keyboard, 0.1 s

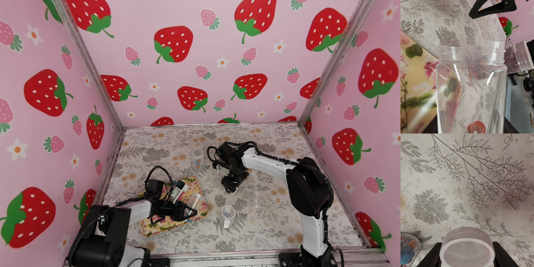R 127 803 401, -5 100 -4, 68 7 73, 56. L -53 798 292, 90 44 5, 40 -75 -53, 54. Camera 866, -2 74 68, 100 2 0

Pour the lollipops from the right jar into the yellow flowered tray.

R> a1 f6 x41 L> d2 r3 s1 k7 q3 j1 x40
